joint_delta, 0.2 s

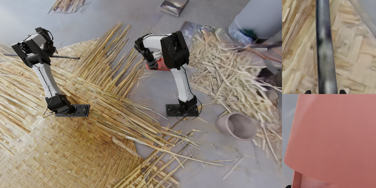R joints 34 135 102 -69 27 114, 373 -203 101, 10 -48 -87, -97 -22 1, 80. L joints 27 160 137 -45 -36 -50, 491 719 73, 1 66 -75, 99 -9 -6, 32. Camera -128 -91 746, 36 0 -93, 0 -100 0

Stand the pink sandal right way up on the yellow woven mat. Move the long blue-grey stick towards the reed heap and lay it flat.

R503478504475511488470 L498448488490488491468
